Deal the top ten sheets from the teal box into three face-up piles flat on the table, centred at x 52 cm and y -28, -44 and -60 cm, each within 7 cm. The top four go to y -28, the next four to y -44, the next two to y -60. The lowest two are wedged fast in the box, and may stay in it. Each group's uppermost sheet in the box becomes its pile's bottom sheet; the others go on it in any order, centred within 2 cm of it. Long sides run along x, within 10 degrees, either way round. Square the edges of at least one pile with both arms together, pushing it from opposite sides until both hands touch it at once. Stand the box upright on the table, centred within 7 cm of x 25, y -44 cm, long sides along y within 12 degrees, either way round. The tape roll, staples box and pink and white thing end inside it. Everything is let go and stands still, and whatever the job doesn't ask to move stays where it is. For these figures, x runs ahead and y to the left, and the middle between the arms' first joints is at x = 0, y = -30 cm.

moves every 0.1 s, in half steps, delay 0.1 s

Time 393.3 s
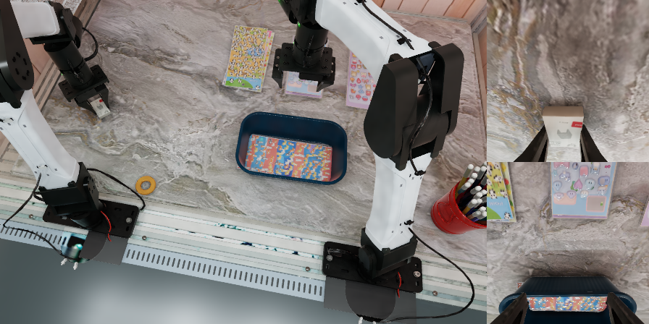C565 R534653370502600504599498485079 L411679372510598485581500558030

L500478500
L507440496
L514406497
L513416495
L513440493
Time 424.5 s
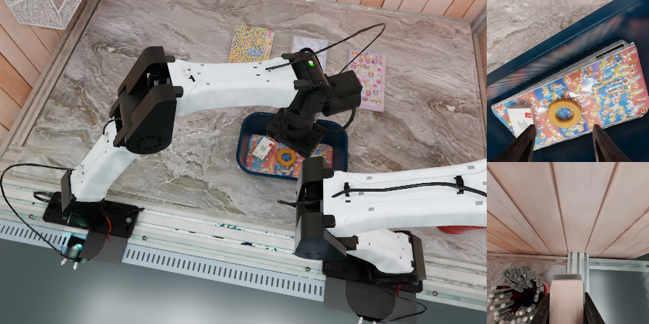C565 R620605274573568498493505400030 L529665339504600508582502442057

R494496558498464498500 L456394503
R493496555498466498500 L432404506
R493496555498466498500 L412412510
R496496538500476498500 L429424513
R496496538497476496500 L429436515499498496500
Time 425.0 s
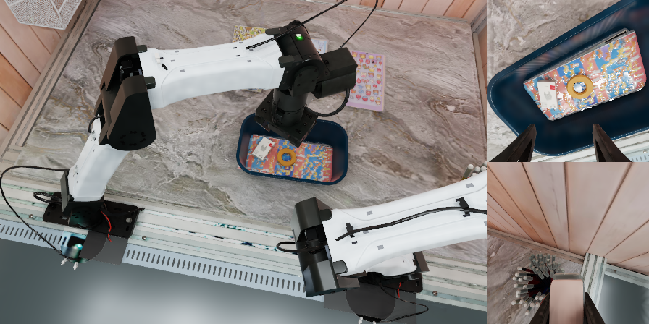C565 R619604285572568513515504401030 L522653340502600508581502442057

R495496544497472496500 L425448513501496496500
R493496557497466496500 L409454515501494496500
R498496539500476498500 L438452515502496491500
R499494537500476498500 L443452520505494487500
R501494543500474498500 L439460521507494486500
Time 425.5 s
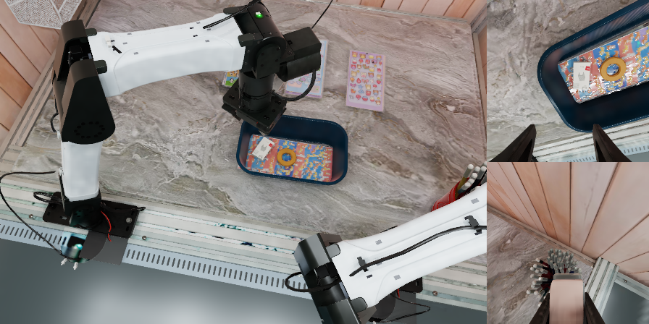C565 R617604293569568524532502405030 L507647343501600508583503445057

R500494557498466498500 L417468523506492489500
R500498549500472498500 L441464522508492488500
R500496549500472498500 L444462524509492486500
R496494552502472498500 L439468523510494488500
R494494562502464498500 L421472522508492490500
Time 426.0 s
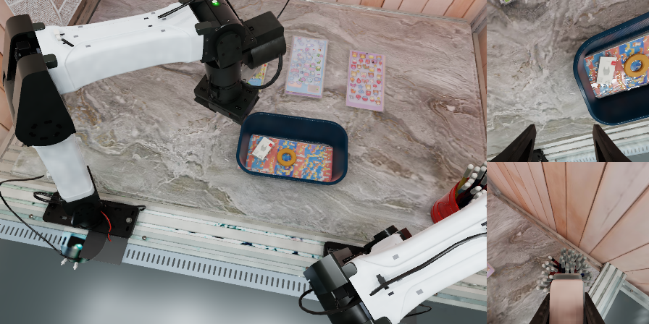C565 R615604301563569535548500412030 L492646346502600509586503450057

R498492549502472498500 L439468523508492490500
R488494549502472498500 L441466522510494488500
R473494557502470500500 L435470522510494490500
R460498565502464502500 L417474523508492490500
R475498546503478504500 L439472519508494490500
